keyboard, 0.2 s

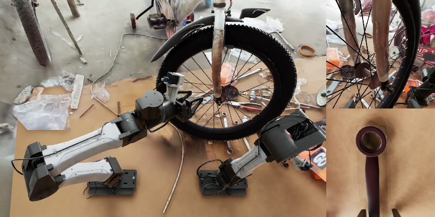R 516 827 285, 1 100 8, -68 7 -73, 26. L 118 515 376, 83 8 55, 53 -40 -75, 56. Camera 843, 2 84 54, 100 -2 0

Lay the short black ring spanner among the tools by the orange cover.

-
